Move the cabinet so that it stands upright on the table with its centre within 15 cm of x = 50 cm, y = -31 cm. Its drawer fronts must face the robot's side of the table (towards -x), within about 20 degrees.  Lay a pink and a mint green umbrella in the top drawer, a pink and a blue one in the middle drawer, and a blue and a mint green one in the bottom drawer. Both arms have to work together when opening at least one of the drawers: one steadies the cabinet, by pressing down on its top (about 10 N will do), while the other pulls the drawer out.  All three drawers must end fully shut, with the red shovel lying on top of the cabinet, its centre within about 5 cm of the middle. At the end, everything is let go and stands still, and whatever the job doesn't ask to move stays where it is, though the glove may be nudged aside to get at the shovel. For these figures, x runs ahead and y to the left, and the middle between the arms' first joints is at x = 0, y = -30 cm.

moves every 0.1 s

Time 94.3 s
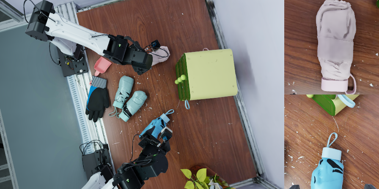C586 R515681219543572555579500438063 L498697302541589522547500412082

L498489505502497497500
L499489505502498497500
L499489505502498497500
L499489505502498497500
L499488504502498497500
L499489504502498497500
L499489505502498497500
L499489505502498497500
L499489505502498497500
L499490504502498497500
L500490504502498497500
L500490504502498497500
L500490505502498497500
L500490505502498497500
L500490505502498497500
L500490504502498497500
L510510507502499497500
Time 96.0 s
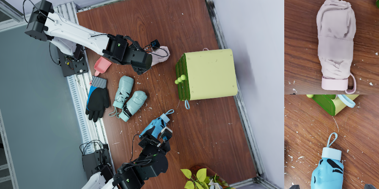C586 R515681219543572555579500438063 L498697302541589522547500412082

L520531509502499497500
L527548511503500498500
L528561512503501500500
L527553510502502499500
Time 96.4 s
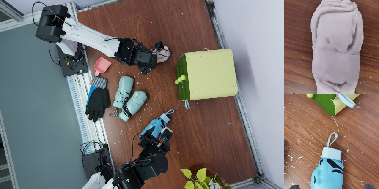C586 R515681219543572555579500438063 L504710305540589524549502413082

L526542509501502496500
L525535508501502495500
L523536509501502497500
L515528506501502498500
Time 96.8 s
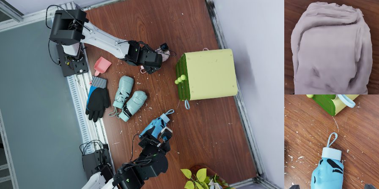C586 R515681219543572555579500438063 L510720307542588523548500412082

L508518504
L503507501
L501505501
L498506502
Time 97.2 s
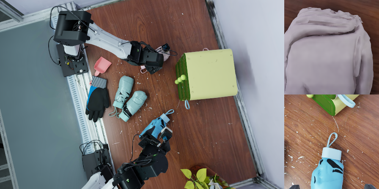C586 R515681219543572555579500438063 L513723307544587523548499412082

L497507502
L497507502
L497507502
L496507502
L496507503
L496508503
L496507503
L496507503
L496508503
L496507503
L496507503
L496507503
L496507503
L496507503
L497507503
L498505502
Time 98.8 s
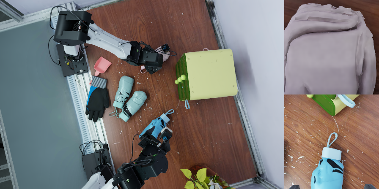C586 R515681219543572555579500438063 L512724308544587522547499412082

L499504502
L499503501
L499504501
L499503501
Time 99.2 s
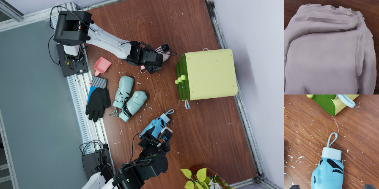C586 R515681219543572555579500438063 L512724308544587522547499412082

R500500500500500500490 L499503501501500501460
R500500500500500500490 L499503501501500501460
R500500500500500500495 L499503501501500501460
L499504501501500501460
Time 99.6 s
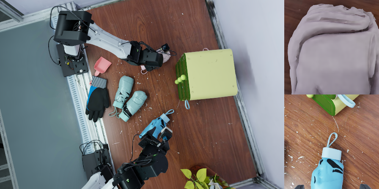C586 R515681219543572555579500438054 L512724308544587523547499412051

L499503500501500501460
L499503500501500501460
L499503501
L499503500
L499503501
L499503501
L494492498
L490481496
R506495528499508500500 L482461492
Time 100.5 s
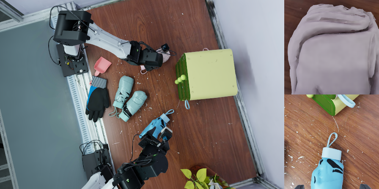C586 R515681219543572554579500438054 L511723308542588523547501412051

R512489556498516500500 L476443489
R519482579500526497500 L483431495501509500490
R530475580503537492500 L492428505502518501490
R535473574507545486500 L500435517503532503490
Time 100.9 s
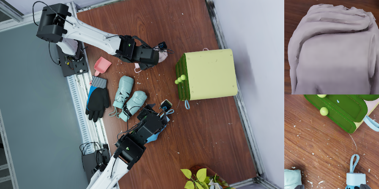C586 R515680247549574545570497429054 L506706307543589518537502407051

R536473572509548483500 L501443525505543505490
R535474571514549478500 L501448526506551504490
R533474570517549475500 L502448521505557502490
R526480539513538480500 L503445517505561497490
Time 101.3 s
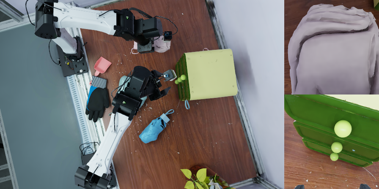C586 R521675276575560529539496408054 L507693319542591505496507400051

R520484510509527487500 L503443516505562493490
R515487486504517492500 L502446514505563490490
R514487486503512494500 L501451513505563488490
R511489490502508495500 L501456511504562485490
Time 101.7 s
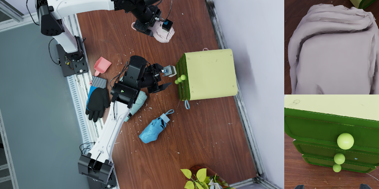C586 R523674278582554521526498404054 L509677331547587486447515417051

R509491493501506496500 L499457509504562482490
R508491493501506497500 L497468498501547486490
R508491494501505497500 L496477488499531489490
R507492494501505497500 L495487481497519494490
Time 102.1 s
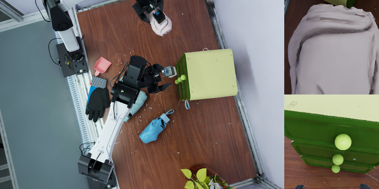C586 R523674277582553520525498403054 L509671337547584473422525443051

R507491495501505497500 L498489481495512496490
R507491495501505497500 L500488484495507496490
R507492495501504497500 L502488486495505496490
R507492495501504497500 L503488487495504496490
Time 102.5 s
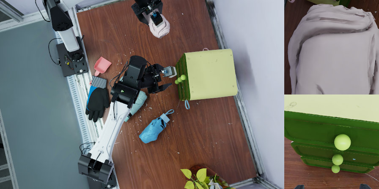C586 R523674277582553520525498403054 L509671335545584470419525448051

R507492495501504497500 L503488488495504496490
R507492495501504497500 L503488488495503496490
R507492495501504497500 L503488488495503496490
R507492495501504497500 L503488488495503496490
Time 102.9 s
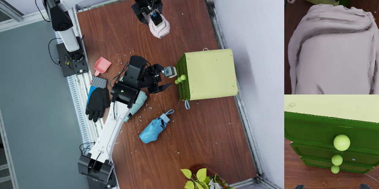C586 R523674277583553519524498403054 L509671335545584470418526448051

R507492496501504498500 L503488488495503496490
R505493497501503498500 L503488488495503496490
R503495499 L503488488495503496490
L503488488495503496490
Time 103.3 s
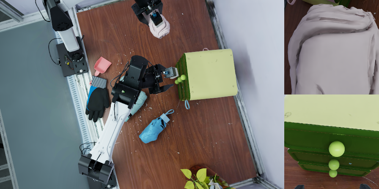C586 R525672276584551518522498402054 L509670335546583469418525448051

L503489490496503497490
L502491492497502497490
L501494495
L500497497
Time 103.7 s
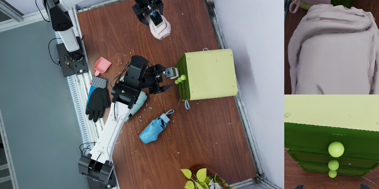C586 R525672276584551517521498402054 L509668333547581466418526449051

L500498498
L500498498
L500498499
R500502500 L500498499
R500502500 L500498499
R500502500 L500498499
R520507502 L500498499
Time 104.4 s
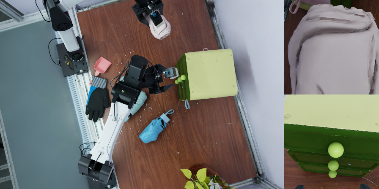C586 R525671276585551517521498402054 L509668333547581465418526449051

R540513504 L500498499
R546518507 L500498499
R541522510
R520515514500495501500
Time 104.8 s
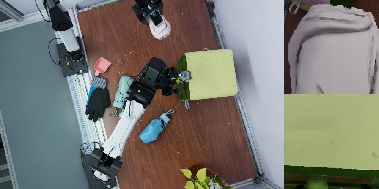C586 R539677274585551512515497401054 L509668332547581465418526449051

R506506515501494501500
R500500513502494500500
R499500512502495500500
R499500512502495500500
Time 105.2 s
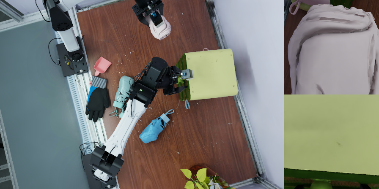C586 R540677275585551513517496402054 L509668332547581465418526449051

R500500511503496500500
R500500511503496500500
R500500511503496500500
R499500511503496500500
R499500511503496500500
R500500510502496500500
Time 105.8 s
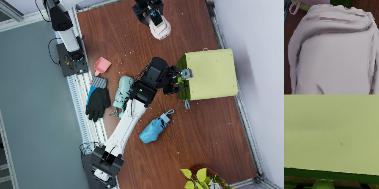C586 R540677275585552514518496402054 L509668332547581465418526449051

R500500509502497500500
R500500508502497500500
R500500508502497499500
R500500508502497499500
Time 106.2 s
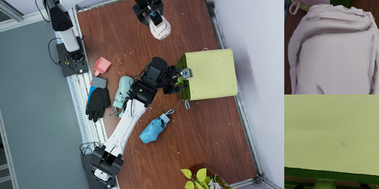C586 R540677276584552514519496402054 L509668332547581465418526449051

R500500508502497499500
R501500508502498500500
R501501507502498500500
R501501507
